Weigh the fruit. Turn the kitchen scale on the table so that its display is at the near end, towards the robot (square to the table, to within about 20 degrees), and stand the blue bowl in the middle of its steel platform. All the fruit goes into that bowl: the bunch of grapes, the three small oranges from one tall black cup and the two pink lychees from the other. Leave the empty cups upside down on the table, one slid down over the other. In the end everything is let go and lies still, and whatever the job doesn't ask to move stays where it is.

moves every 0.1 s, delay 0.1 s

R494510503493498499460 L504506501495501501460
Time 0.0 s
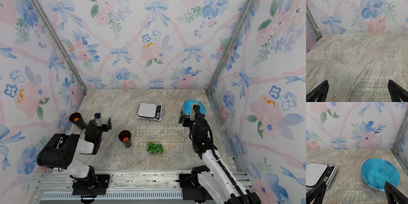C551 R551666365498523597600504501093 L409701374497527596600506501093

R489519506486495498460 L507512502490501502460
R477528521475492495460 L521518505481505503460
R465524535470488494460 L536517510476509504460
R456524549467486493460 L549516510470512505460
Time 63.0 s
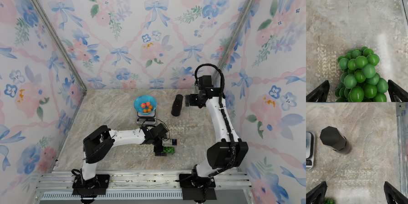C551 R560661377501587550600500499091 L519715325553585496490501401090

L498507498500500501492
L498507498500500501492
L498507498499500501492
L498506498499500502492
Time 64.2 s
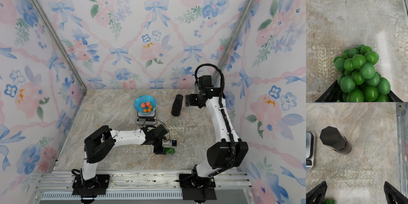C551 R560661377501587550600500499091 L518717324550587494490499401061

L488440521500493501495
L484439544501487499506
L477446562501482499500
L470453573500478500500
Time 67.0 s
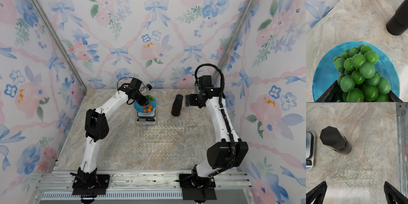C551 R560661377501587550600500499091 L485689405546581537562500422061

L500490500
L500494500
hold
L500504499
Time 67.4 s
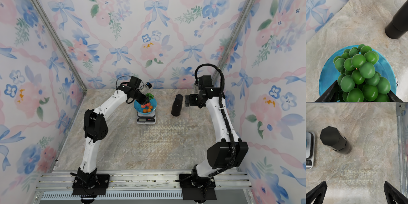C551 R560661377501587550600500499091 L485685405547579539563502422061

L500504499
L500504499
L499504499
L499504499
L499504499
L499504499
L499504499
L499504499
L499504500
L499503500
hold
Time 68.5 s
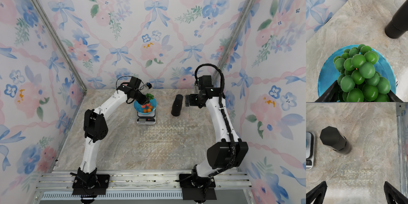C551 R560661377501587550600500499091 L485686405547579539562501422061

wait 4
L498509497496500503500
L494518493493500507500
L495526497492500509500
L497532503493500510500
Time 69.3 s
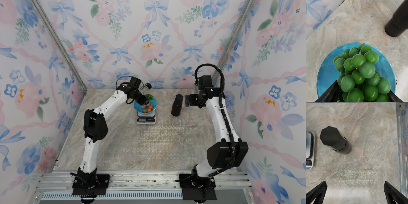C551 R560661377501587550600500499091 L484686404546581537562500422061

L500539508496500508500
L501542508498500506500
L499537502498500505500
L497533499498500505500
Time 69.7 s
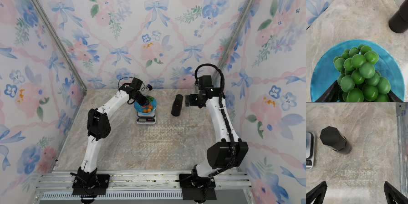C551 R560661377501587550600500499091 L485693406543583535563500422061

L497527498498500505522
L498519500499500505522
L498512501500500504513
L498512501499500504500
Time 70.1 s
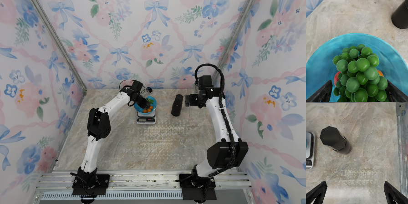C551 R560661377501587550600500499091 L484697405543584533563499422082

L498512500499500504500
L498512500499500504500
L496509496497501505500
L493506492495501505500
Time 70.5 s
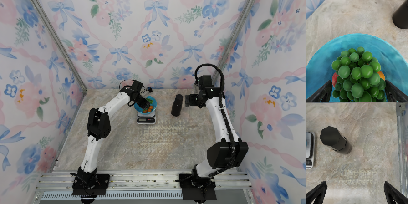C551 R560661377501587550600500499091 L484698405542584534563500422082

L490489487495501504500
L488472484496501503500
L487459484498500501500
L486448485
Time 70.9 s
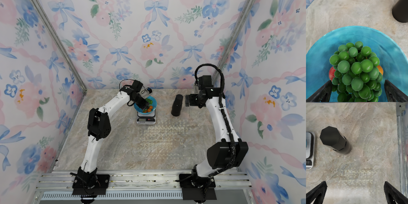C551 R560661377501587550600500499091 L482697403539587530562499421082

L485441488504499498500
L485438492508499496500
L478449476505499497511
L472463461502499499511
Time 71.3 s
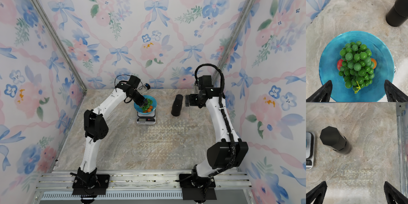C551 R560661377501587550600500499091 L479684400540585533562501422084

L472478455499499500506
L476482461500500500500
L486485479
L493490491
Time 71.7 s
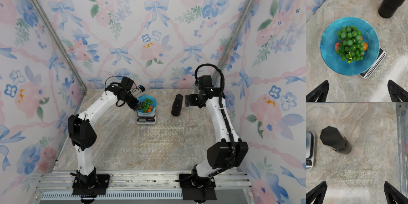C551 R560661377501587550600500499091 L471677387539586532563501422092

L497494498
L497497498
L497497498
L497496498
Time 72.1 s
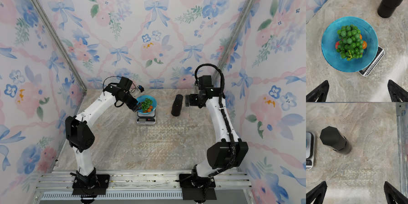C551 R560661377501587550600500499091 L470676386539586533562501422092

L498495498
L499495498
L499495498
L500497498
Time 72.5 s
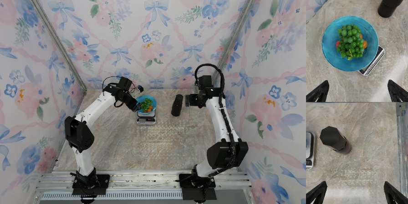C551 R560661377501587550600500499091 L470676386539586533563501422092

hold
hold
hold
hold
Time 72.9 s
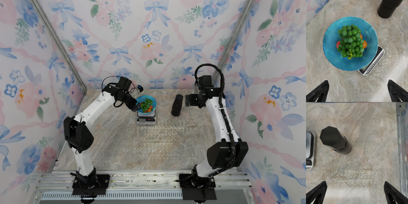C551 R560661377501587550600500499091 L470675386540585534563502422092

hold
hold
hold
hold
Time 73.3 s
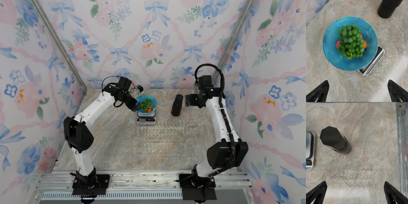C551 R560661377501587550600500499091 L470675386540585534563502422092

hold
hold
hold
hold
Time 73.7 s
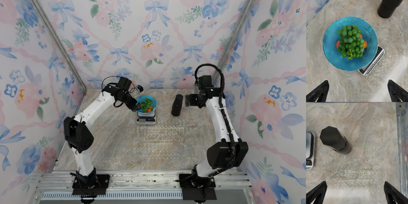C551 R560661377501587550600500499091 L470675386540585534563502422092

hold
hold
hold
hold
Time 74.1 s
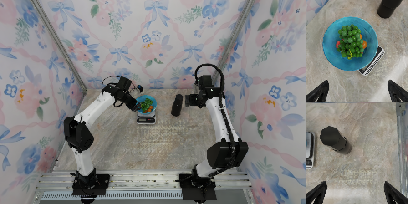C551 R560661377501587550600500499091 L470675386540585534563501422092

done
